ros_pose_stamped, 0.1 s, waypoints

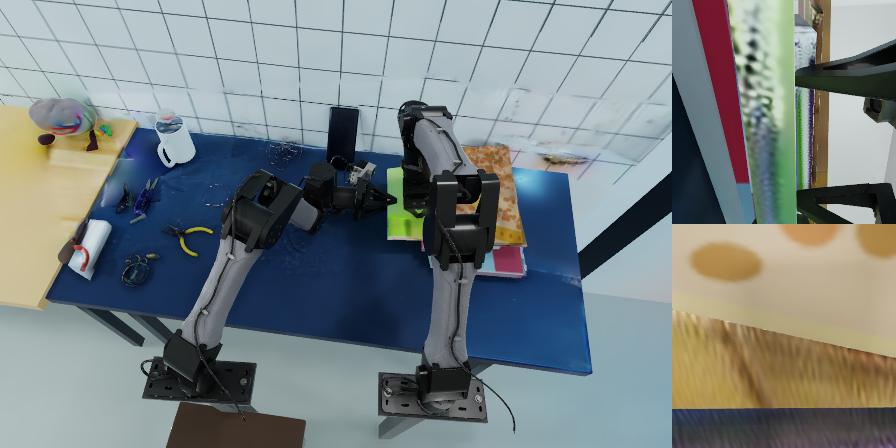R 430 -209 87, 1 -21 -98, -100 0 -1, 92. L 426 -146 66, -1 -100 -1, -2 -1 100, 13. Camera -145 -27 862, 53 1 -85, 6 -100 3
right_pose: {position: {x: 0.4295, y: -0.2091, z: 0.0865}, orientation: {x: 0.703, y: -0.703, z: 0.078, w: 0.072}}
right_gripper: {position: 0.0920}
left_pose: {position: {x: 0.4258, y: -0.1462, z: 0.0658}, orientation: {x: 0.712, y: -0.010, z: 0.004, w: 0.703}}
left_gripper: {position: 0.0127}

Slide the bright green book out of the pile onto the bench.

right_pose: {position: {x: 0.4276, y: -0.2221, z: 0.0794}, orientation: {x: 0.697, y: -0.701, z: 0.100, w: 0.109}}
left_pose: {position: {x: 0.4407, y: -0.0800, z: 0.0651}, orientation: {x: 0.714, y: 0.001, z: 0.003, w: 0.700}}
left_gripper: {position: 0.0000}
